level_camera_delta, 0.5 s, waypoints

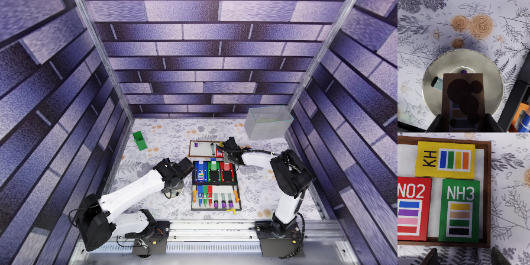R 196 852 524, 3 84 54, 100 -3 -1, 52. L -129 765 311, -13 95 28, 95 4 32, 43. Camera 886, 0 76 65, 100 0 0

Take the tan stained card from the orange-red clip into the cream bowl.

R495494519508507502501 L500500500500500500490
